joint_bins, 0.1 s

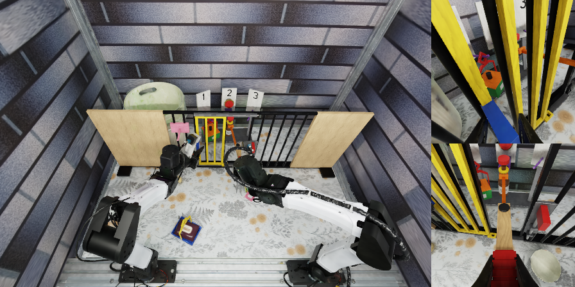R joints 53 85 65 -16 39 25, 338 -39 223, 87 13 -47, 14 -99 -1, 23. L joints -16 85 43 30 15 13, 424 134 204, 84 -51 -20, -54 -82 -18, 34. Camera -128 70 886, 64 -1 -77, 0 -100 1

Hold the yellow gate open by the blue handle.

127 130 130 128 128 128 0 129 128 128 128 130 128 87
